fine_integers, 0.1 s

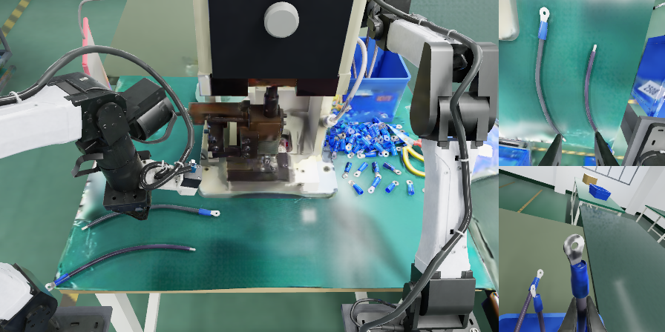R 674 -327 250, 96 -15 -23, -8 -95 29, 7. L 180 152 124, 7 -8 -99, -99 -7 -7, 29. Camera -252 -15 708, 67 -2 -74, -2 -100 2
67432,-32669,25011,22645,1686,17411,723,17966,15207,12427,22885,-21308,1719,2865

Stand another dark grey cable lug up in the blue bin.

67496,-32827,21291,22902,1304,16660,0,17374,16524,10122,23516,-20749,265,2766
